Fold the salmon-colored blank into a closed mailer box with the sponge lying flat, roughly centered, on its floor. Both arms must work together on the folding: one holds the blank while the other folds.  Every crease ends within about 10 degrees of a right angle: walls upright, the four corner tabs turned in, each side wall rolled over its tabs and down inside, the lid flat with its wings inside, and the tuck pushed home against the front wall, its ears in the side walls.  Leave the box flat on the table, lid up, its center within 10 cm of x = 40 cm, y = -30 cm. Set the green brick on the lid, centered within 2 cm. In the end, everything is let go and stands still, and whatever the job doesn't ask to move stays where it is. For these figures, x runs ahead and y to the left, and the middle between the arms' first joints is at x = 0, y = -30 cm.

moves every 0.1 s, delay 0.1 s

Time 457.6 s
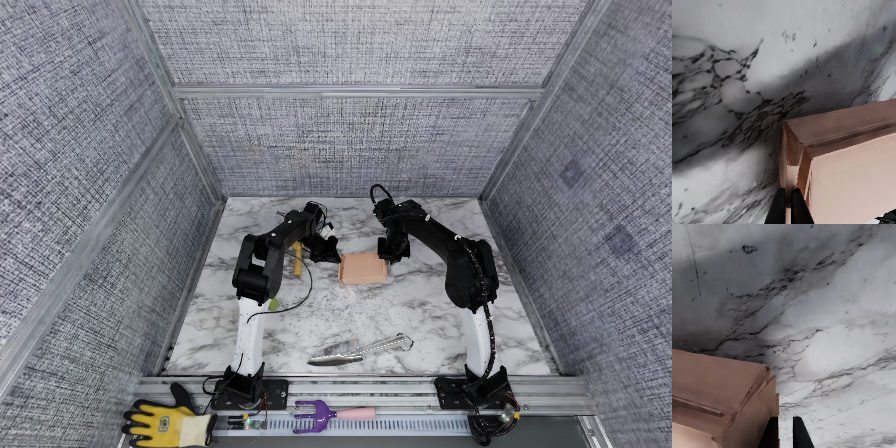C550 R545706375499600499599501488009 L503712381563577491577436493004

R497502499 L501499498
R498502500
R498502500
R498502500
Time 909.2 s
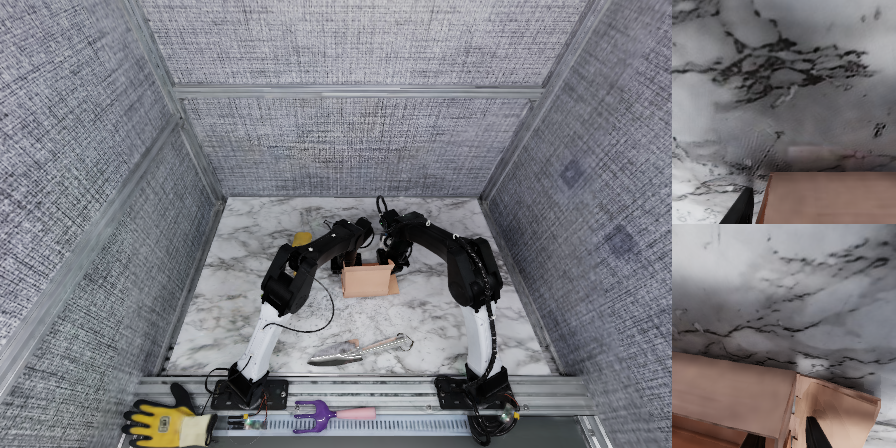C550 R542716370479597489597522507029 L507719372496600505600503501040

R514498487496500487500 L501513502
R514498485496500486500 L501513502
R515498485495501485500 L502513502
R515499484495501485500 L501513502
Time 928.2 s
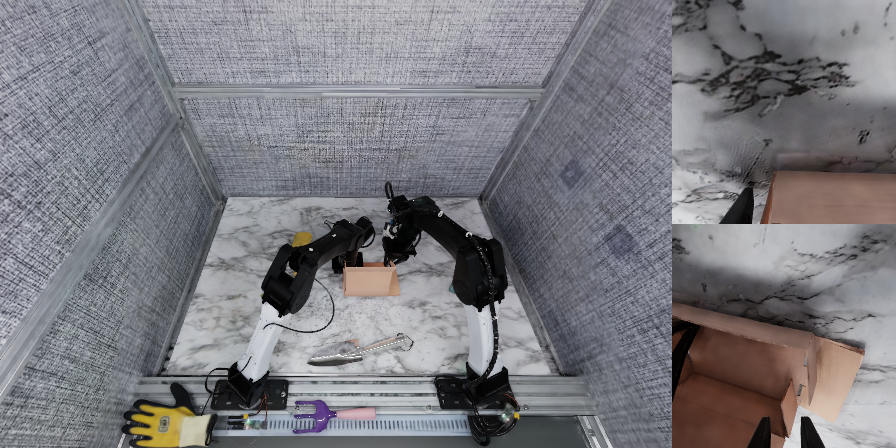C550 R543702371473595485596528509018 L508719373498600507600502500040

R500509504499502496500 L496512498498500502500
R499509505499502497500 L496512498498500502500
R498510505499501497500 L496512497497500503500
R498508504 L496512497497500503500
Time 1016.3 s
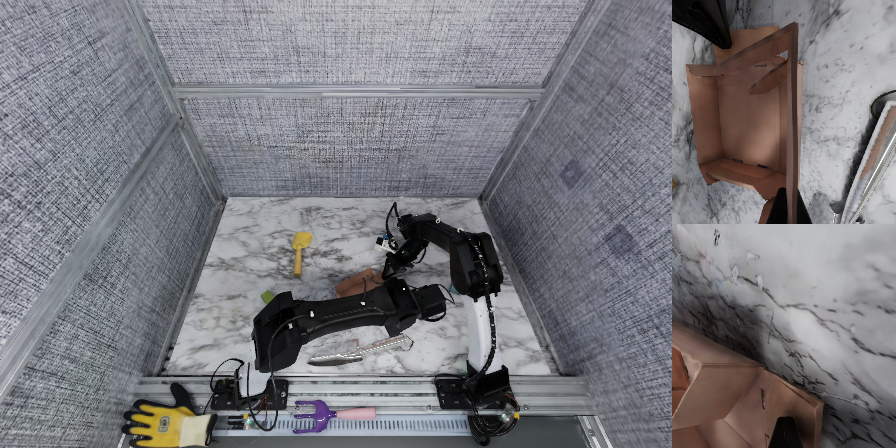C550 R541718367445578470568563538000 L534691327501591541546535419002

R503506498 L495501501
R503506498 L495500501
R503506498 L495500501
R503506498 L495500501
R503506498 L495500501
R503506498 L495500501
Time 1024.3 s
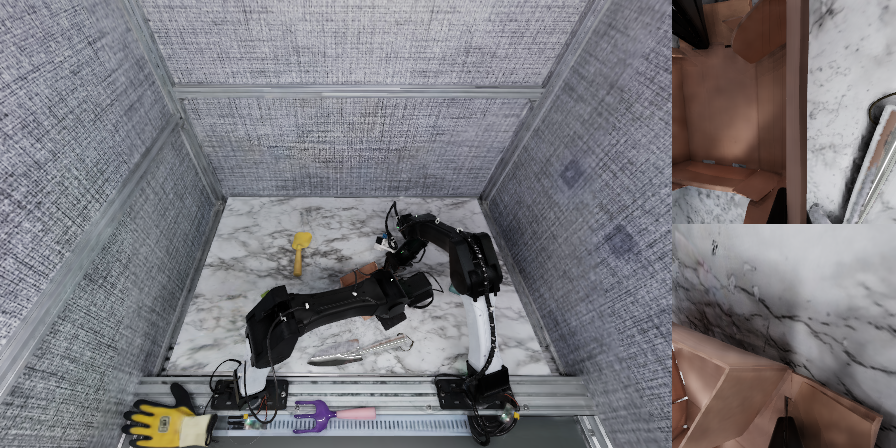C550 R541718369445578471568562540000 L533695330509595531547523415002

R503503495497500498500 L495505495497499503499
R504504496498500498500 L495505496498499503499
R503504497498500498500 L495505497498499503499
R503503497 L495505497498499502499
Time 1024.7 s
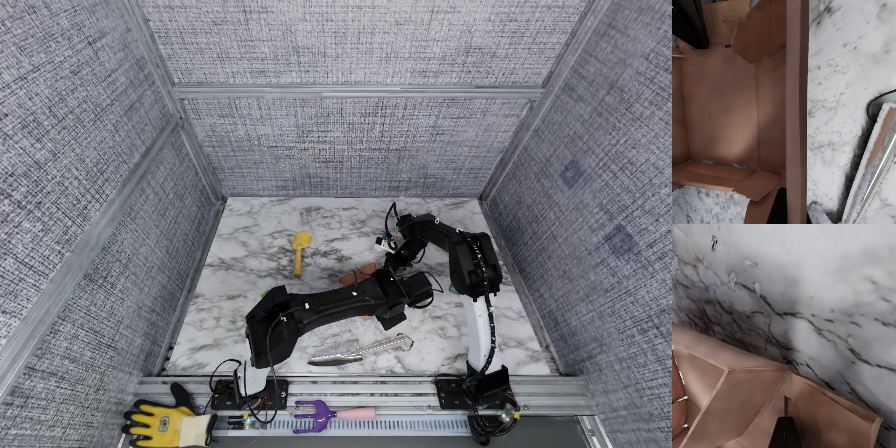C550 R541718368445578470568562539000 L533695330509595530547523415002

R504503497 L495505497498499502499
R504505498 L496504498500499498499
R504507498 L497503497502500493499
R504507498 L496499500500500492499
R504507498 L496493503498500493499
R505507500 L497489508497499494499
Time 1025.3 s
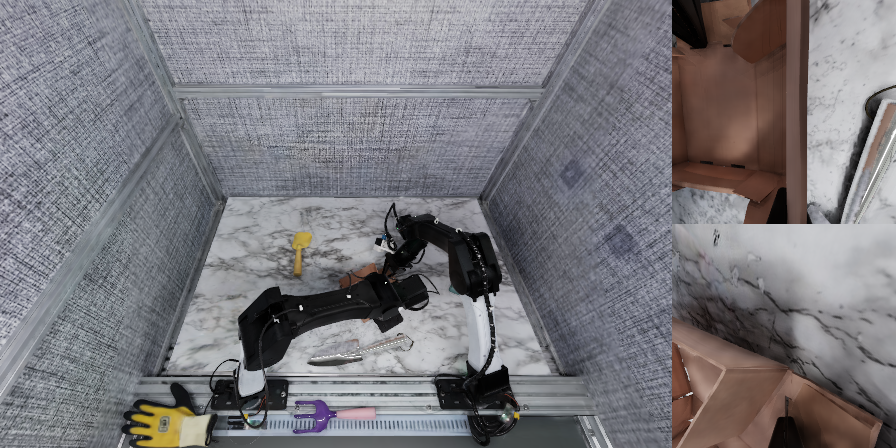C550 R540718367445577469567563538000 L532696329512595529548520414002

R505507502 L497487511497499495499
R505507502 L497485511499500496499
R505507502 L496483512500500497499
R506507502 L496482513503500498499
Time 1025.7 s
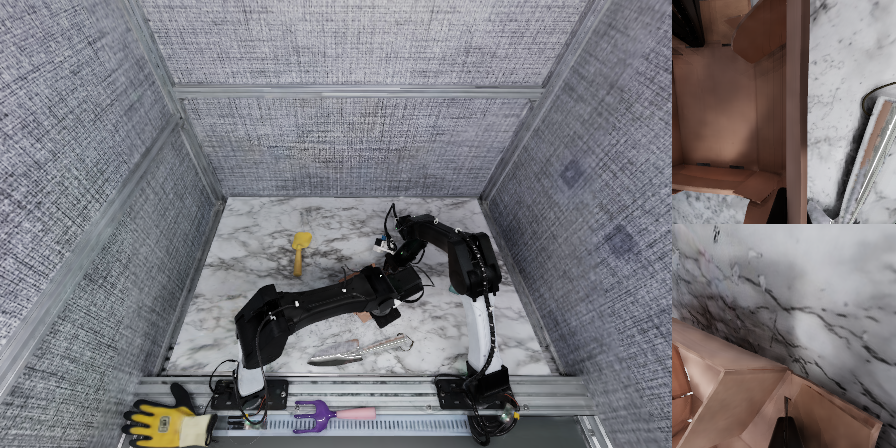C550 R540718367445577469567563538000 L531695330515596524548514413002

R506507502 L495482514505499498499
R506507502 L495484513508499500499
R506507502 L496485514510499501499
R506507502 L496485514514498503499
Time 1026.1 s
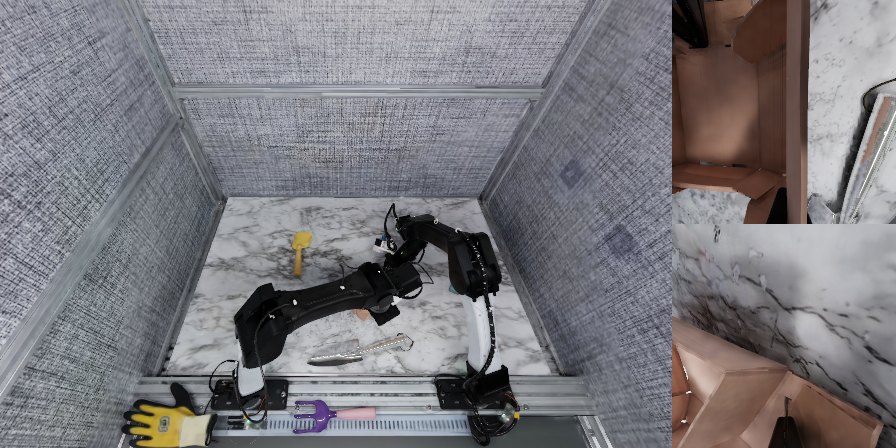C550 R540718367445577469567564538000 L531694330515596523547514413002

R506507503 L496486514517498505499
R506507503 L496488514520498507499
R506507503501501497500 L497489515523497508499
R506507503501501497500 L498492515524496508499
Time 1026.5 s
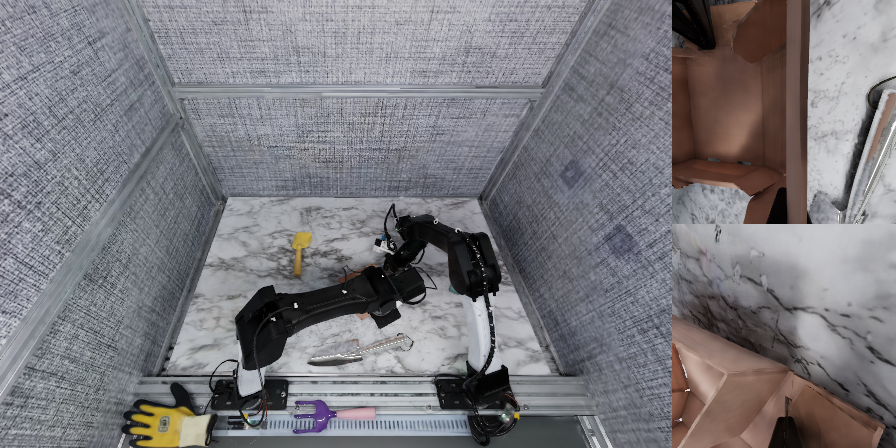C550 R540718367444577468567564538000 L530693329510594531544524413002

R507507503501501497500 L499494515524496508499
R507507503501501497500 L499496516520496506499
R507507503501501497500 L500500514518495506499
R507507503501501497500 L501501512518496506499
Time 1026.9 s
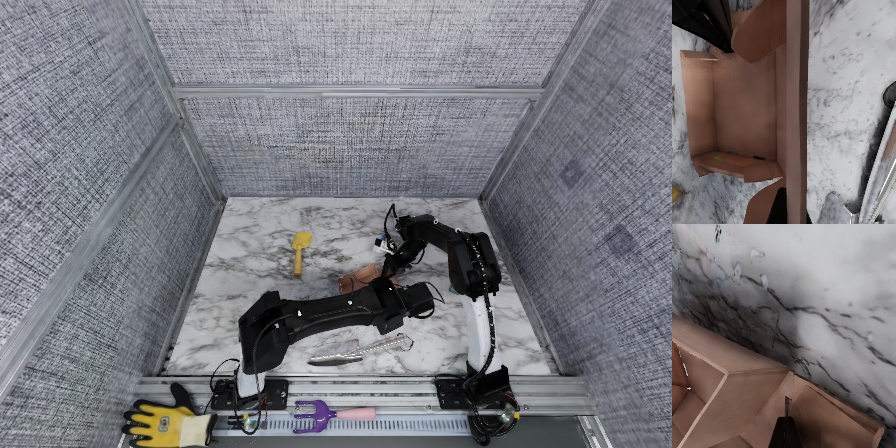C550 R540718367444577468567564538000 L531692328505590543541538417002

R507507503501501497500 L502501512518496506499
R507507502501501497500 L501500514516495504499
R507507503501501497500 L500500516513496503499
R507507502501501497500 L500499516511496501499
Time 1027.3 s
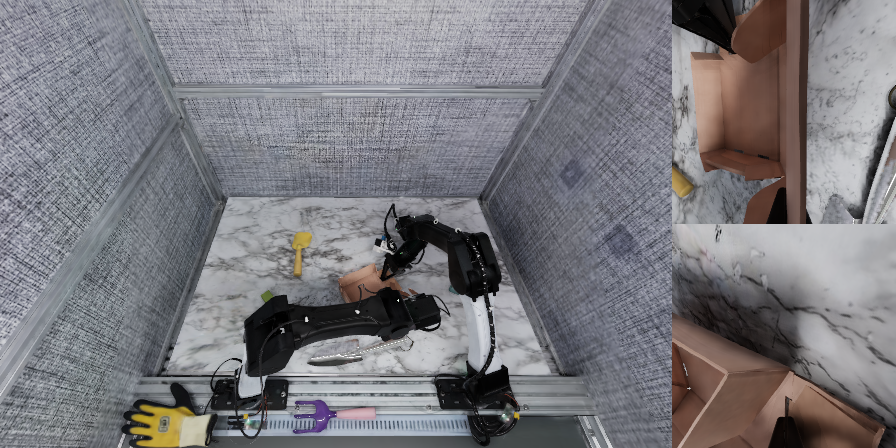C550 R540718367444577468567564538000 L531693327502587550539545420002

R507507502500501497500 L499498516510496501499
R507507502500501497500 L500498516510496501499
R507507502501501497500 L499499516510496501499
R506507503501501497500 L499498516510496501499
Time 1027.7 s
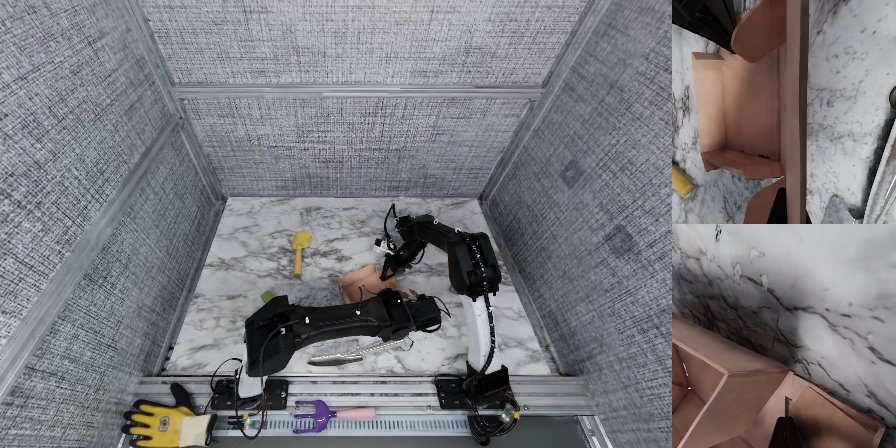C550 R540718367444577468567564538000 L531693327501586551539546420002

R507507503501501497500 L499498516509496500499
R507507502501501497500 L499498516508497500499
R507507502501501497500 L499500513506497501499
R507507502501501497500 L501501509503498500499
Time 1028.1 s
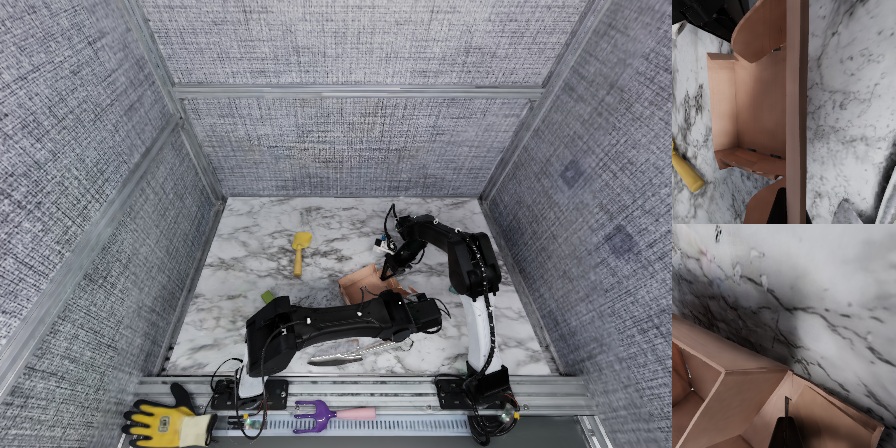C550 R540718367444577468567564538000 L530692330498582557540553425002

R507507502500501497500 L502502504
R507507502500501496500 L504501500499501497499
R507507502501501496500 L504501500
R506507503501500497500 L504501500
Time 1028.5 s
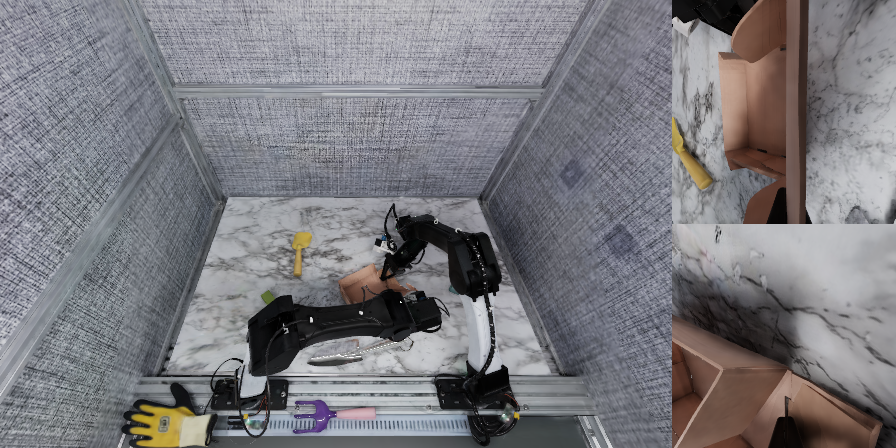C550 R540718367444577469567564538000 L530692331497581558540554426002

R506507503501501497500 L504501500
R506507502501501497500 L504501500
R506507503501501497500 L504501500
R506507502501501497500 L504500500
R507507502501501496500 L504500500
R507507502501501496500 L504500500
R507507502500501496500 L504500500
R507507502500501496500 L504500499499501498514
R507507502500501496500 L504500499499501498511
R506507503501501497500 L504498499498501498522
R506507503501501497500 L505496493498503499513
R506507503501501497500 L505492490498503500520
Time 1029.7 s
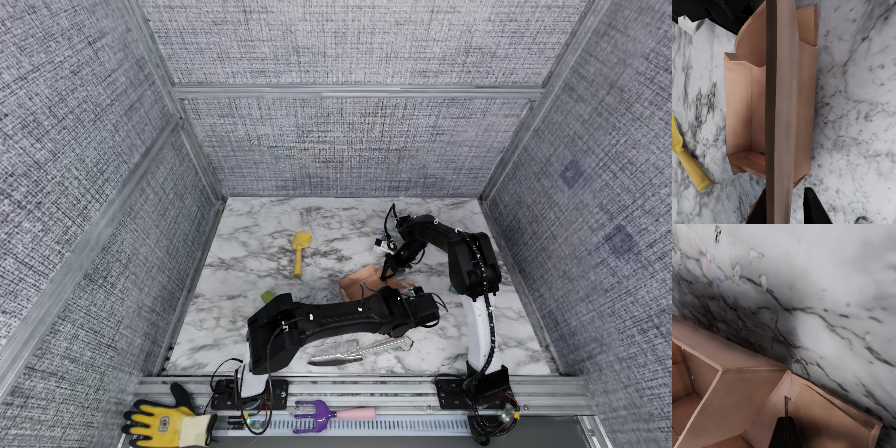C550 R540718367444577469567564538000 L530692334497581559543554428026

R506507502501501497500 L505489489498503500512
R507507502501501497500 L506481487498503500507
R507507502501501496500 L508474484498504500500
R507507502500501496500 L507478484498504501500
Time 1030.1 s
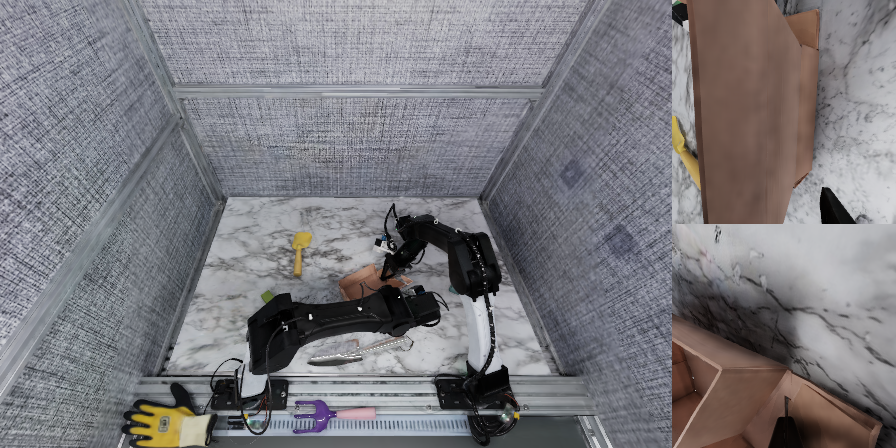C550 R540718367444577469567564538000 L531689334498581559544554428038

R507507501500501496500 L503487485497503502500
R506507502500501496500 L501495485497504503500
R506507503501501497500 L501497486497504503500
R506507503501501497500 L503496486498504502500
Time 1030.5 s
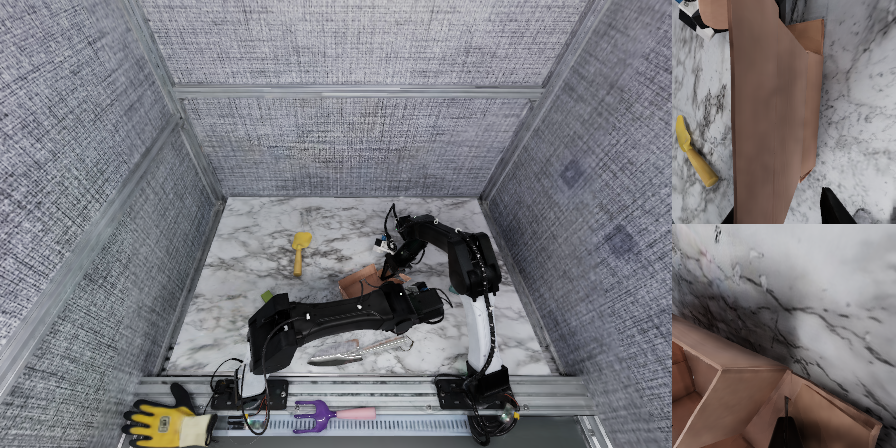C550 R540718367444577469567564538000 L531687334497581559545554428038

R506507503501501497500 L503495486498504501500
R506507502501501497500 L503495488498503501500
R506507502501501497500 L502496492
R506507502501501497500 L501498496
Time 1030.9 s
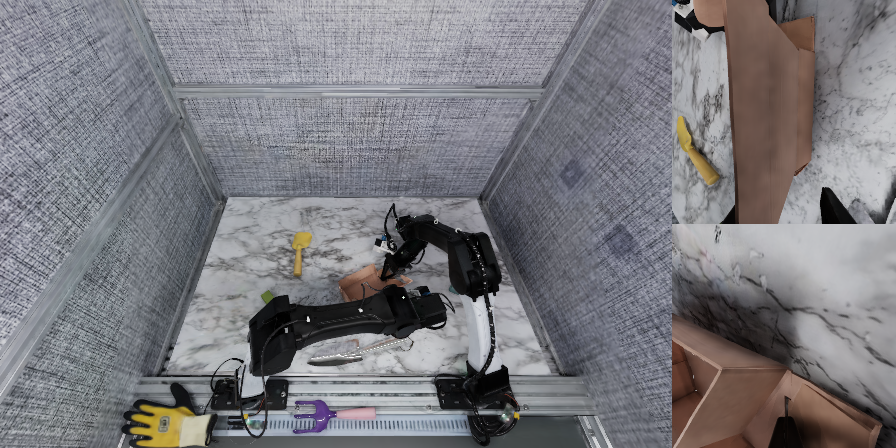C550 R540718367444577469567564538000 L531685331498581559542554427038

R507507502500501496500 L500501498
R507507501500501496500 L500502498
R507507502500501496500 L501502499
R506507503501501497500
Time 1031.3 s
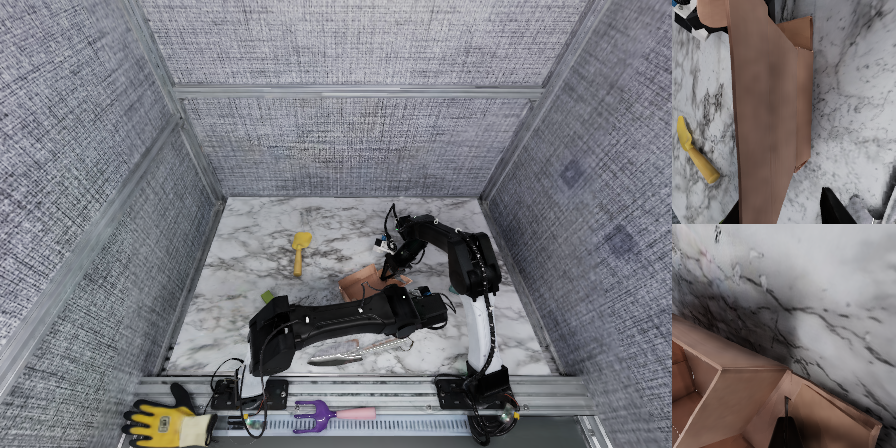C550 R540718367444577469567564538000 L531685330498582558541553426038

R506507503501501497500
R506507502501501497500
R506507502501501497500
R506507502501501497500 L498498505495500497500
R507507502500501496500 L496496509490500494500
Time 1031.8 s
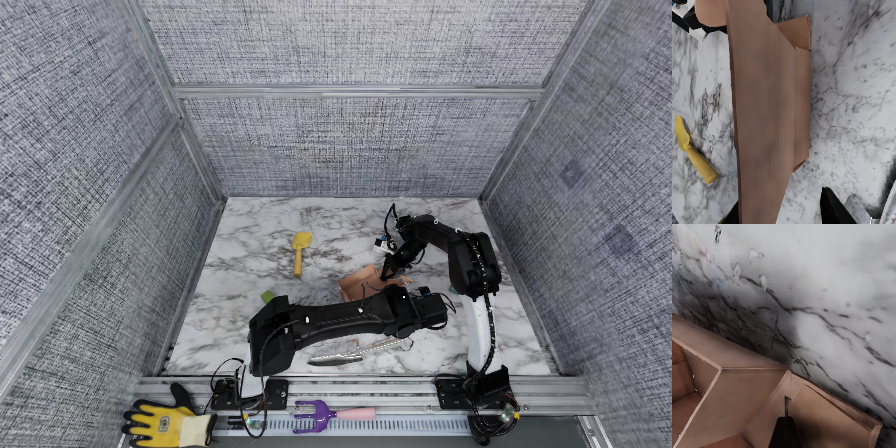C550 R540718367444577469567564538000 L531686330498582557542552426038

R507507502500501496500 L495494511487501492500
R506507502500501497500 L494490514488501490500
R506507503501501497500 L496486510490502490500
R506507503501501497500 L499484504494503491500
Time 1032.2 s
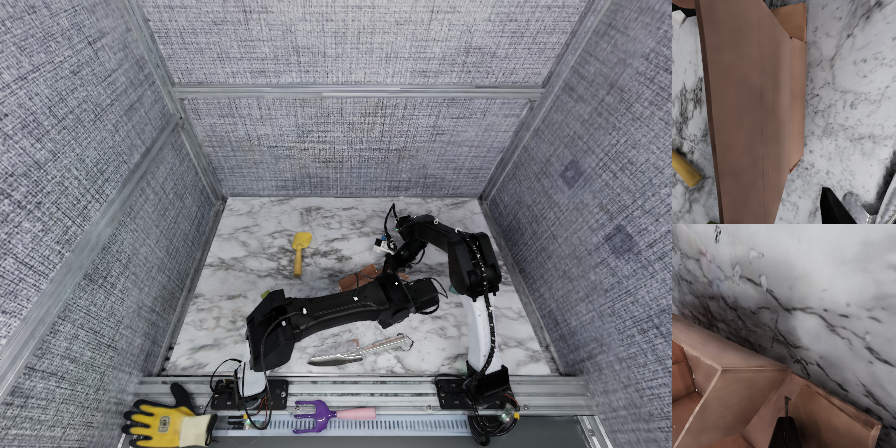C550 R540718367444577469567564538000 L529687334500589545546540421038

R506507503501501497500 L499485503494503492500
R506507502501501497500 L499487505494503492500
R506507502501501496500 L497486509493502491500
R507507502501501496500 L497484510494502490500
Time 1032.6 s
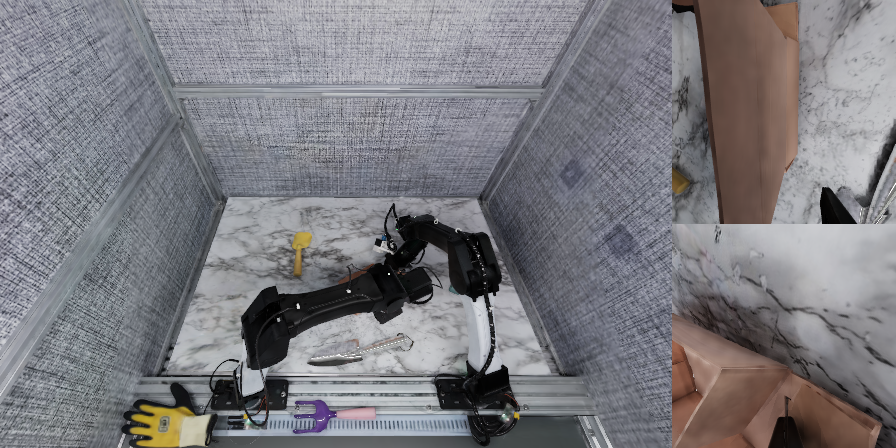C550 R540718367444577469567564538000 L528688334503593537547532418038

R507507502500501496500 L499483507497503491500
R507507502500501496500 L502483503499503492500
R507507502501501496500 L503485501501503494500
R506507503501501497500 L502486502501502495500
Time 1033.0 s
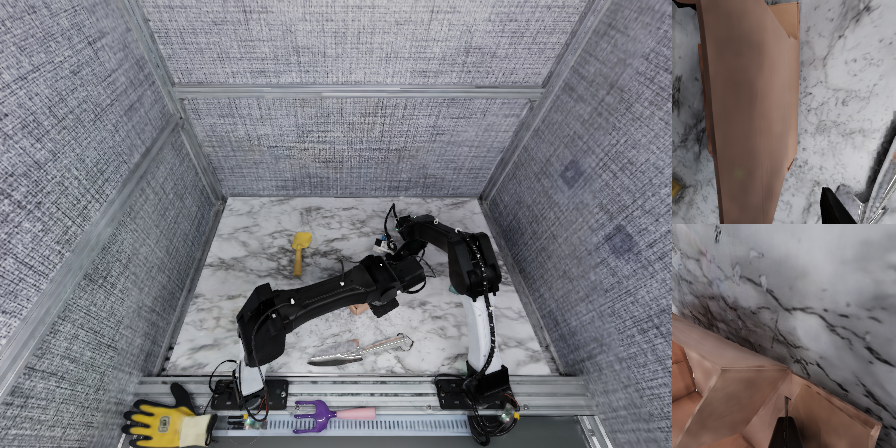C550 R540718367444577469567564538000 L528687335507594533548526416038

R506507503501501497500 L502486503502502495500
R506507502501501497500 L502486503502502495500
R506507502501501496500 L501487504502502496500
R507507502501501496500 L500490503502501497500
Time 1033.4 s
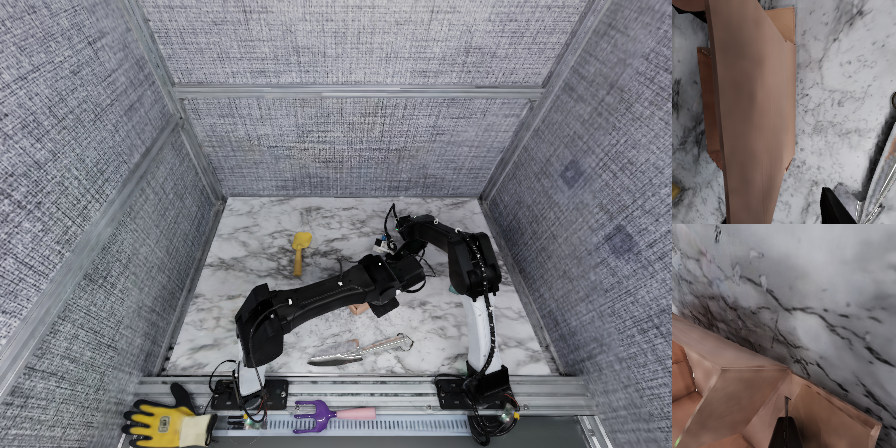C550 R540718367444577469567564538000 L528684335510594534548525416038

R507507502500501496500 L500496503
R507507502500501496500
R507507502500501496500
R506507503501500497500
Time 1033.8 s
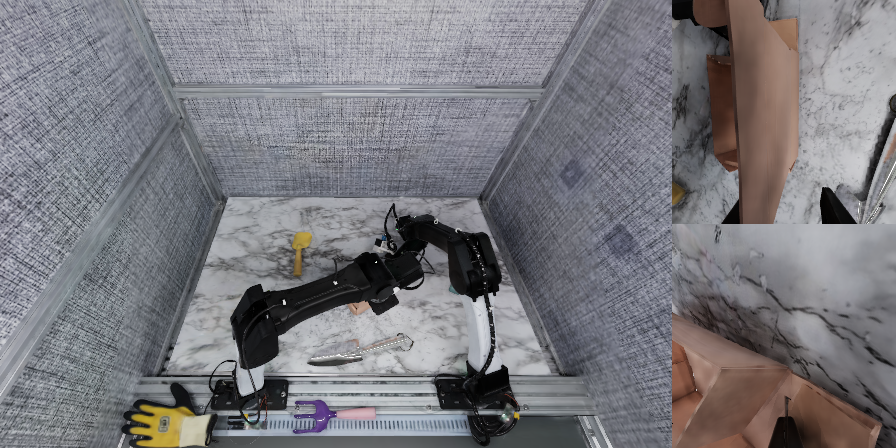C550 R540718367444577469567564538000 L528683336512593534547525416038

R506507503501501497500
R506507503501501497500
R506507503501501497500
R506507502501501497500
R506507502501501497500
R507507502501501496500
R507507502500501496500
R507507501500501496500 L503503501496499499500
R507507502501501496500 L505504503492499498500
R506507503501501497500 L508508505492500493500
R506507503501501497500 L509514504493502490500
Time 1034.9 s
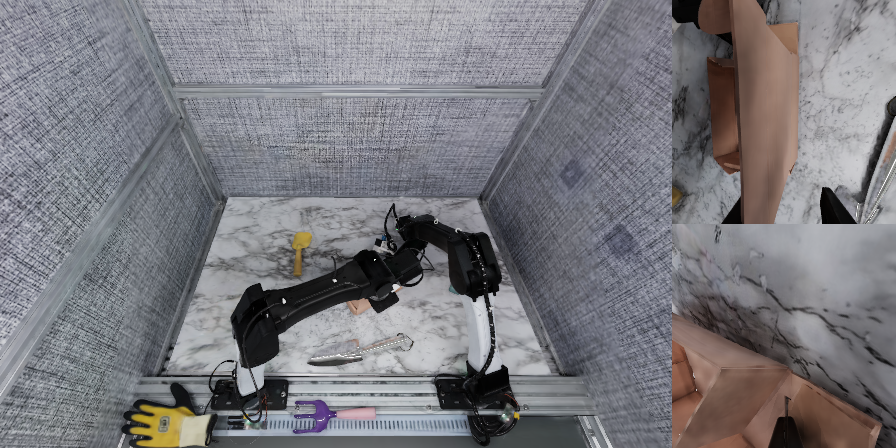C550 R540718367444577469567564538000 L529682338515594532550521416038

R506507502501500496500 L507520501493503491486
R507507502501501496500 L506517500493503492486
R506507502501501497500 L508504501495503492480
R506507503501501497500 L507499501496502493487
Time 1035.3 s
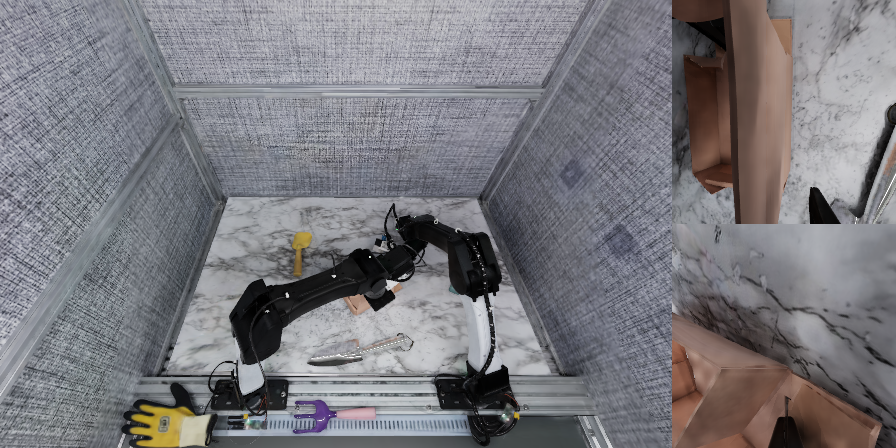C550 R540718367444577469567564538000 L529689340519595525551512415019

R506507502501501496500 L503499501497502495481
R507507502500501496500 L500499502498502497488
R507507502500501496500 L499499501499502498500
R507507502501500496500
